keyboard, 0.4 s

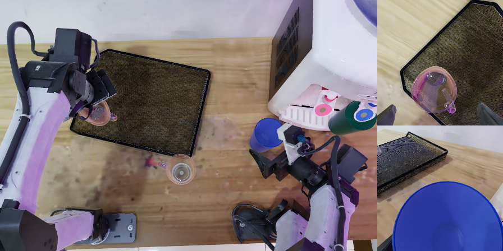R 200 740 174, -58 42 69, 79 10 61, 91. L -244 671 265, -16 95 26, 85 0 53, 91. Camera 808, 0 96 28, 100 0 0

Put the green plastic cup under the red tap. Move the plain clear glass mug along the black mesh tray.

R> d34 r15 s28 k4 e1 l4 x9 L> d29 f11 s30 k3 e2
